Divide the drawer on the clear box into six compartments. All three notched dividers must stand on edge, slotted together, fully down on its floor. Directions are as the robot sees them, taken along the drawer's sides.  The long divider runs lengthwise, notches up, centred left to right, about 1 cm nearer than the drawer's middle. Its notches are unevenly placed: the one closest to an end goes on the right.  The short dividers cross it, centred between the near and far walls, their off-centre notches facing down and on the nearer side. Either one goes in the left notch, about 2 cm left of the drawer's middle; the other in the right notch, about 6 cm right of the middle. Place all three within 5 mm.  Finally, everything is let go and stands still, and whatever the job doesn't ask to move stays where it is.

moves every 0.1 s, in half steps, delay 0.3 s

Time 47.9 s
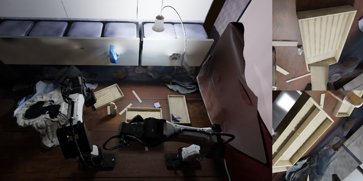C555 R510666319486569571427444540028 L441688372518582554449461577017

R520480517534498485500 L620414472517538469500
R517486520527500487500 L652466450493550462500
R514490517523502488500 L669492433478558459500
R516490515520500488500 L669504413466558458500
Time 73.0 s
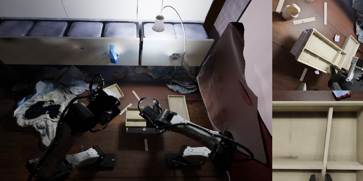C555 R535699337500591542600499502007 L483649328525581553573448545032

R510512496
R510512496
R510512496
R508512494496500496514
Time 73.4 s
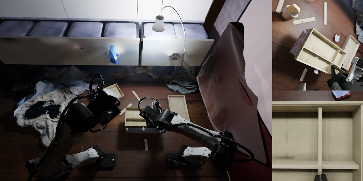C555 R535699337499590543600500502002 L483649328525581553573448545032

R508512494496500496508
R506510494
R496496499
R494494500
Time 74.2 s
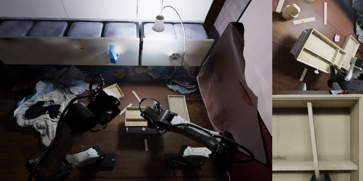C555 R537701337502591541600498501009 L483649328525581553573448545032

R511462489494500494510
R506446494497500497510
R490434499500500506509
R479434502502500513500
R462454505493504518500
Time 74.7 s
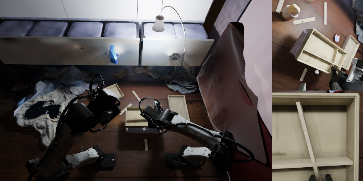C555 R538697336504592539600495501018 L483649328525581553573448545032

R448472508486508523500
R416478535479518530500
R392474562474526538500
R374472589472534546507
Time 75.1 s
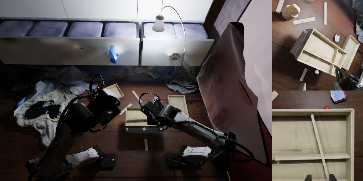C555 R533689337498592539600502502021 L483649328525581553573448545032

R370478599472536548507
R382504600467542546506
R394526603461548540500
R418566601454554530500
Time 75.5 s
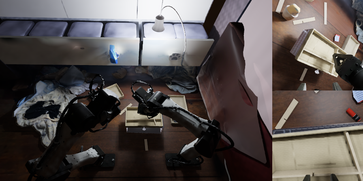C555 R516687351488596527598516486027 L483649328525581553573448545032

R435596598448558525500
R461616585448556516506
R474622578452552512506
R485594555463540509500
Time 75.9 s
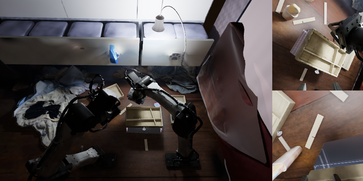C555 R502697371479597513588524458029 L483649328525581553573448545032

R492566537473530507500
R493526513485518507500
R490502502492512506500
R491496494493508504500
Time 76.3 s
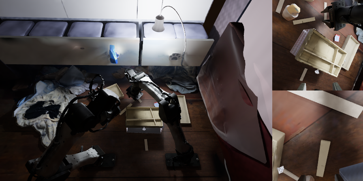C555 R501716383479598498576515437035 L483649328525581553573448545032

R493496496494506503500
R494498494494504503500
R494502494494504503500
R494504494494504503500
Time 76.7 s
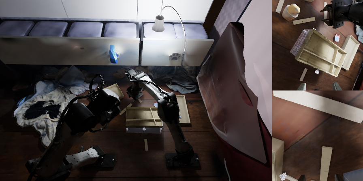C555 R501716384478597498574515434035 L483649328525581553573448545032

R496504496
R497504497
hold
hold
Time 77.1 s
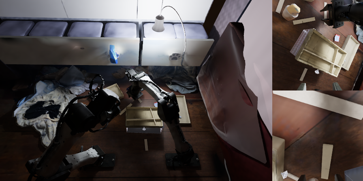C555 R500716383476597496572515433035 L483649328525581553573448545032

hold
R505512483491502492500
R511524466481504482500
R491548469480502480500
R474566478483498483500
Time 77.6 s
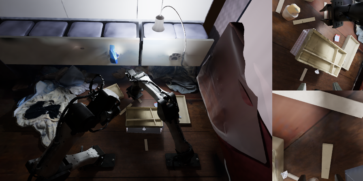C555 R500717383476597495572514432035 L483649328525581553573448545032

R471570478489496486500
R483564475491496489500
R497542477496498490500
R504532484497498492500
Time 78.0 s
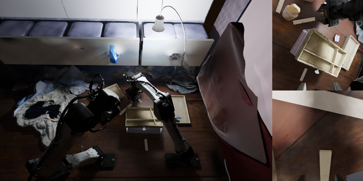C555 R497726381482598487572504430035 L483649328525581553573448545032

R507532487497498492500
R506528489499498493500
R504526490497498494500
R504524490
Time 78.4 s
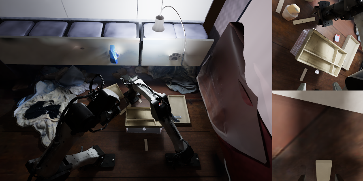C555 R496730379485597484572500430035 L483649328525581553573448545032

R501520493
R501518493
R503518494
R503518494
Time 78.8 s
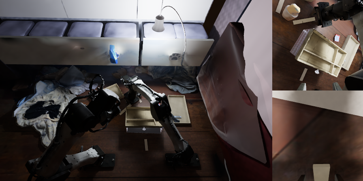C555 R497731379485597483572499430035 L483649328525581553573448545032

R503516494
R499512496
R499510496
R499510496
R499510496
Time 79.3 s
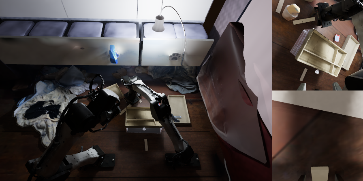C555 R497731378486597482572498430035 L483649328525581553573448545032

R500510497
R500510497
R500510497
R500510497
R500510497
R499510496
R499510496503498497495
R500510497503498497495
R501510496501498499491
R503510494500498497491
R503510494499498496491
R503510494499498496491
R503508494499498496491
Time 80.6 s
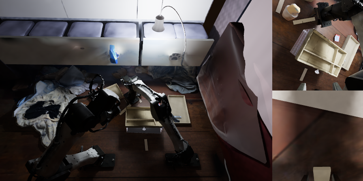C555 R497732379485597483572499431024 L483649328525581553573448545032

R504510496499498496492
R503510497499500496492
R503508497500498497495
R503510497499498496506
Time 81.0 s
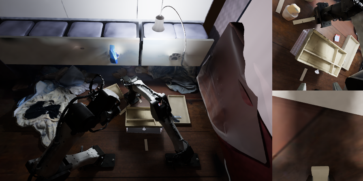C555 R497732378485597483572499431017 L483649328525581553573448545032

R504504496
R504498496
R497478511507496504500
R489456526514494511500
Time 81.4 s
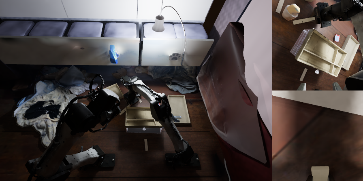C555 R497732378485597483572499431017 L483649328525581553573448545032

R492424528519490524500
R495388534523488537500
R499344533529482553500
R499300535532478568500
R502264530538466582500
R500250517539454589500
R493262470541434593500 L500494506509506514500
